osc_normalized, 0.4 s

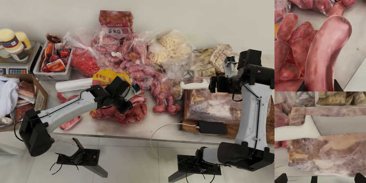R 275 -355 306, 43 0 -90, -1 -100 0, 94. L 238 60 167, 30 -41 -86, -80 -60 0, 34. Camera -159 -8 914, 54 4 -84, 6 -100 0

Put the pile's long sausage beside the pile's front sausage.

[0.000, 0.000, 0.000, 0.000, 0.000, 0.000, -0.99, -0.013, 0.657, 0.014, 0.020, -0.013, 0.506, 0.33]
